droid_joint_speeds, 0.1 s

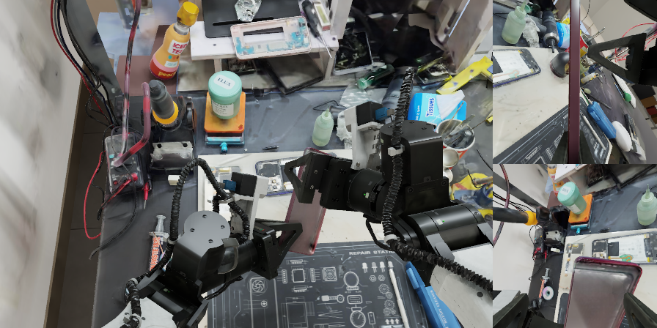R joints 10 76 58 -24 -23 25, 363 -101 203, 61 49 -62, 12 -83 -55, 94. L joints -34 88 34 33 26 -36, 299 -66 139, 44 -84 -32, -51 -53 68, 8. Camera 61 17 811, 47 -2 -88, -5 -100 0

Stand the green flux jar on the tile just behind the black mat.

[0.09, 0.29, 0.25, 0.09, 0.13, -0.13, 0.00, 0.07, -0.04, -0.02, -0.12, 0.03, 0.13, 1.00]
